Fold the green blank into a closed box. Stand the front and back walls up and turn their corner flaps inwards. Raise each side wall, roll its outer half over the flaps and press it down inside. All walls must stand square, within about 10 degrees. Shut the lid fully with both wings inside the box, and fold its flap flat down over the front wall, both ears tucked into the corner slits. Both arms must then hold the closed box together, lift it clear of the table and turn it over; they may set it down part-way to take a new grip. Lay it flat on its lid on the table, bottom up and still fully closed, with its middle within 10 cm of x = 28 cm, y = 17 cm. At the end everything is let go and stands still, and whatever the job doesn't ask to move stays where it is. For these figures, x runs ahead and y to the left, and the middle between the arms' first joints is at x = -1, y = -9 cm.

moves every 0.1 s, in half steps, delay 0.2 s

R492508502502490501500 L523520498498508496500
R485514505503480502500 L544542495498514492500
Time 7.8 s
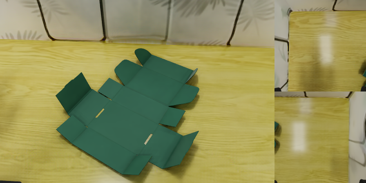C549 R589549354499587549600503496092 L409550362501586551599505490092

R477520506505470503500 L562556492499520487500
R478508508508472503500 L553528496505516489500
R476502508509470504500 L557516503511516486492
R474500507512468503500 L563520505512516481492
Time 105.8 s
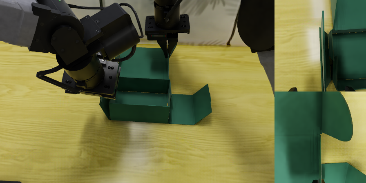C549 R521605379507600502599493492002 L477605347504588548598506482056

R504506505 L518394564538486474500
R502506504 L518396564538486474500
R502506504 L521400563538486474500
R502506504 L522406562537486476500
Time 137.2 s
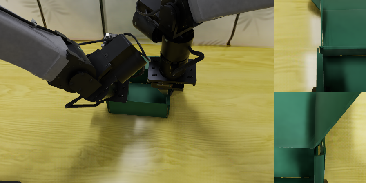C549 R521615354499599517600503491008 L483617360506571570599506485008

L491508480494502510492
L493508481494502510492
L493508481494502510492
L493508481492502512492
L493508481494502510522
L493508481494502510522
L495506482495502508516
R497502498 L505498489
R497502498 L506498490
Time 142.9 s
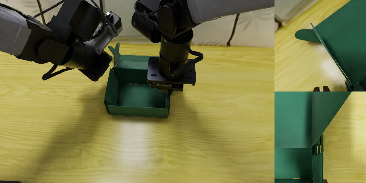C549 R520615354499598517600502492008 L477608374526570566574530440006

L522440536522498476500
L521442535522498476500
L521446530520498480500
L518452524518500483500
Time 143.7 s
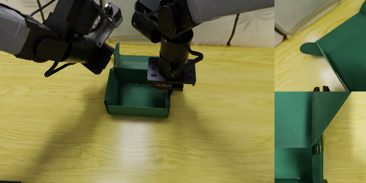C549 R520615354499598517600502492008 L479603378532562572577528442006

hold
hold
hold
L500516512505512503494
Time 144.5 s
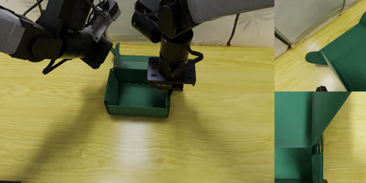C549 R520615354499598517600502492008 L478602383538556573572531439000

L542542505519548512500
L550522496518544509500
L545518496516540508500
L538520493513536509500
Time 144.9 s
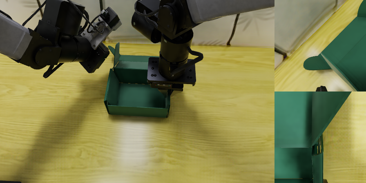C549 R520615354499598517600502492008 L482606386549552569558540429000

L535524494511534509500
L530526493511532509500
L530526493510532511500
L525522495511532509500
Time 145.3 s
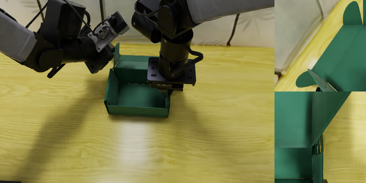C549 R520615354499598517600502492008 L486607385558549565545546424000

L519520496509530508500
L489502491511532509500
L464488482511534509500
L459486478509532508500
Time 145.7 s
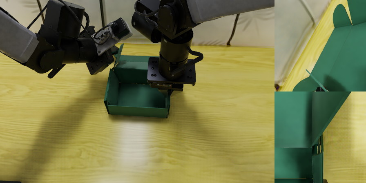C549 R520615354499598517600502492008 L486606385565547560534552422000

R500502500494498501494 L479488448511538509500
R499504502489498502493 L503504421510546511500
R498504503486498503493 L512520401507550514500
R497506505482498503493 L511522398508550517500
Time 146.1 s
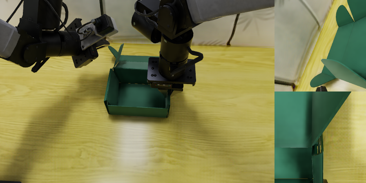C549 R520615354499599517600502491008 L481601382571543556524560424000

R497506505482498503493 L513516399511550516500
R497506505484496502493 L510516399512550515500
R496504502489496502493 L509520423504538512500
R496502502489496502493 L511524424501536513500
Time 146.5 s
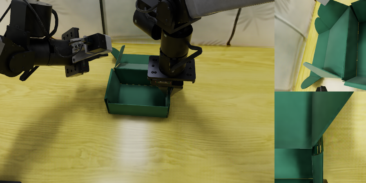C549 R521616355499600509599502490008 L482600370579542545505569427000

R496502502489496502493 L512524427500536512500
R496502502489496502493 L509526423500534512500
R494502501492494502493 L507526438495528511500
R494502501493494503493 L506528442494524510500
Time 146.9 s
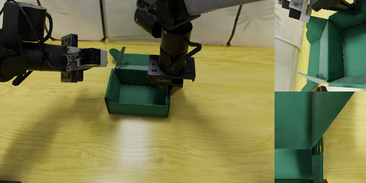C549 R521617355499600506599502490008 L483599362583542536491574433000

R494502501493494503493 L506526447494522510500
R494502501493494503493 L504526446494522510500
R494500501494494501493 L506524447492520509500
R494500501494494501493 L505526448492520509500
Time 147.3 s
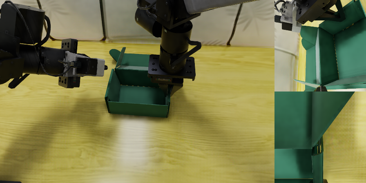C549 R521617356498600504599502490008 L484599358585543532485576437000

R494500501494494501493 L505528448490520508500
R494500501494494501493 L502528449490518508500
R494500501493494503493 L501528453490516508500
R494500501496494502493 L502526461488514507500
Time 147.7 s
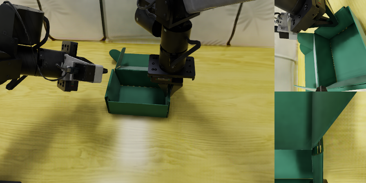C549 R521617356499600504599502490008 L484598355586543528481577440000

R496500500496496502493 L503526466487510506500
R494500501496496502493 L502526471487510506500
R494500501496496502494 L502526471487508506500
R494500501496496502493 L502526471487508506500
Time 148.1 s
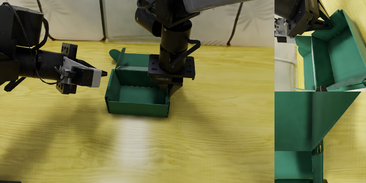C549 R521617356499600503599502490008 L484598354586543527479578441000

R494500501496496502493 L502524475487506506500
R494500501496494502493 L499518483490504505500
R494500501496496502493 L499512490493502503500
R494500501496496502493 L500506496
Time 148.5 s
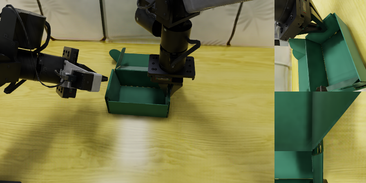C549 R521617356499600503599502490008 L484601350586547522475574438000

R494500501496496502493
R494500501496494502493
R494500501496496502493
R494500501496494502493
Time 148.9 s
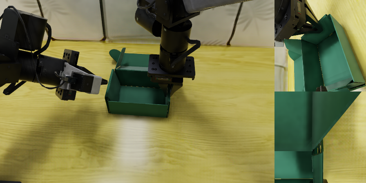C549 R521617356499600503599502490008 L485602350586547521475573437001

R494500501496496502493 L498502506492486497514
R494500501496496502493 L499500509483470496507
R494500501496496502493 L497498515477456495506
R494500501496496502493 L498486529480446494500
R496500500496494502493 L495476542482440491507
R494500501496496502493 L492476545482436491505
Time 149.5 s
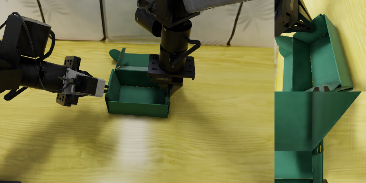C549 R521617356499600503599502490008 L485605347583551523481564426008

R494500501496496502493 L490478546482434491507
R494500501496494502493 L490476546482432491505
R494500501496494502493 L487478546482432491507
R494500501496496502493 L484478547479430491505
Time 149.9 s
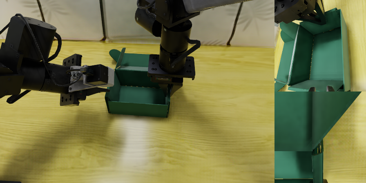C549 R521617356499600503599502490008 L485605350575555538503554416018

R496500500496496502493 L486474548479430491507
R494500501496496502493 L489466550482430491505
R496500500496496502493 L493458552483430489507
R496500500496496502493 L489462550483430489505
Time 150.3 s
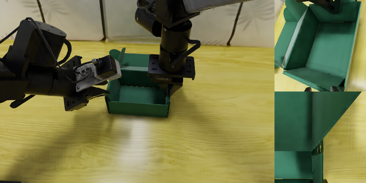C549 R521617356499600503599502490008 L484606352563561548525542413027

R494500501496496502493 L486470548482430491507
R494500501496496502493 L485478545481430493505
R494500501496496502493 L485482545480432494507
R494500501496496502493 L485480542480432494505
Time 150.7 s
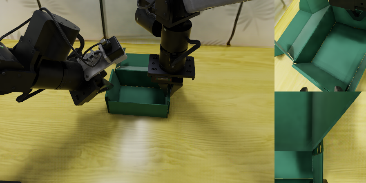C549 R521617356499600503599502490008 L484604354553565554546532417034

R494500501496496502493 L487482539483434494506
R496500500496496502493 L488488533483436494500
R496500500496496502493 L491494530483436496505
R496500500496496502493 L491494530483438496500
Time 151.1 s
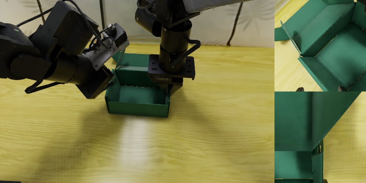C549 R521617356499600503599502490008 L483604357540572557566521428042

R494500501496496502493 L491492530486438496505
R494500501496496502493 L489490528486438496500
R494500501496496502493 L490492527488440497505
R494500501496496502493 L491494525487440499500
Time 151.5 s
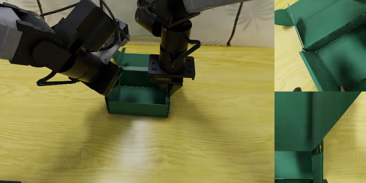C549 R521617356499600503599502490008 L483607358525580555583511446049

R494500501496494502493 L491494525487442499505
R494500501496496502493 L489496524486442500500
R494500501496496502493 L488496523486442500505
R494500501496496502494 L484494521493456503500
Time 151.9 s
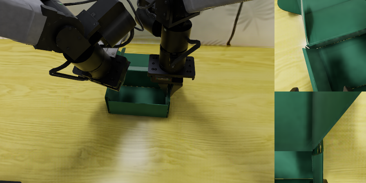C549 R521617356499600503599502490008 L485608358515586549594504466055

R496500500496496502493 L481492519500468504500
R494500501496496502493 L480490516504478505500
R494500501496496502493 L486488522508484505500
R494500501496496502493 L489486524509488504500
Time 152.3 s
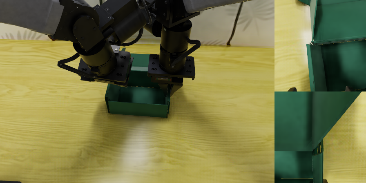C549 R521617356499600503599502490008 L484609357509588546597502476057

R494500501496496502493 L493484526511488505500
R494500501496496502493 L492486523509490504500
R494500501496496502493 L494490517508494505500
R494500501496496502493 L492496509505496503500
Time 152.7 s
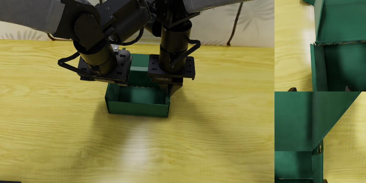C549 R521617356499600503599502490008 L483607359507587548598503480057

R494500501496496502493 L495500504
R494500501496496502493
R494500501496496502493
R494500501496496502493
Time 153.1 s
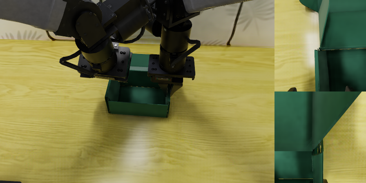C549 R521617356499600503599502490008 L483607360505586550598505482057

R494500501496496502493
R494500501496496502493 L501516503507498500500
R494500501496496502493 L501530506516496498500
R496500500496496502493 L503544509522494495500
R494500501496496502493 L505550510526492493500
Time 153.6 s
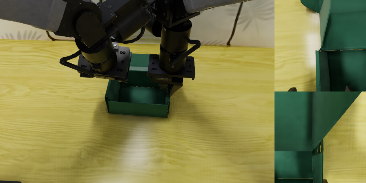C549 R521617356499600503599502490008 L482609361503585553598506484057

R494500501496496502493 L514544511523494491500
R494500501496496502493 L517532514518496490500
R494500501496496502494 L516524513514498490500
R494500501496496502493 L513522509508500491500
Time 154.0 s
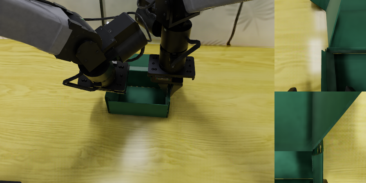C549 R521617356499600503599502490008 L481616361501581559599508486057

R494500501496496502493 L509522504506500494500
R494500501496496502493 L508522503505500496500
R494500501496496502493 L504524500
R494500501496496502493 L503526499
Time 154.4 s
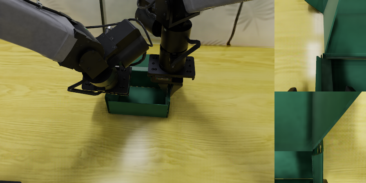C549 R521617356499600503599502490008 L482618362503579561599506487057

R494500501496496502494 L502520497503502495489
R496500500496496502493 L504514498503502495489
R494500501496496502493 L504508498503502495482
R496500500496496502493 L506506499502502497488
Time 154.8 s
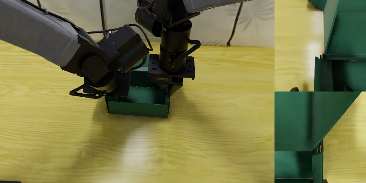C549 R521617356499600503599502490008 L482621362502579561599506488047

R494500501496496502493 L504508498502502497482
R494500501496496502493 L502508497502502497488
R494500501496496502493 L502508497501502498483
R494500501496496502493 L502506497501502498488
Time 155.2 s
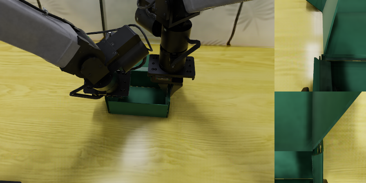C549 R521617356499600503599502490008 L482621363504579562599505488024

R494500501496496502493 L502502497500502500494
R494500501496496502493 L499504497
R494500501496496502493
R494500501496496502493
